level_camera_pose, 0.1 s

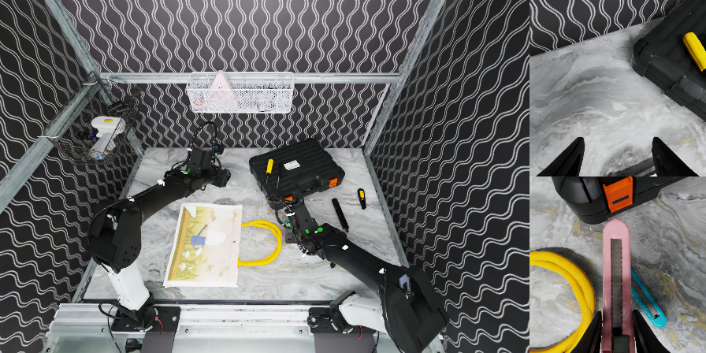R 103 795 390, -12 83 55, 99 10 8, 27. L -171 729 601, 28 67 68, 92 0 -39, 59. Camera 882, 0 78 62, 100 0 0
R526699347488583555599510508027 L457682400528567568592500461059

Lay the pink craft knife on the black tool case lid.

R526693366497588548600504499000 L457682400528567568592500462060
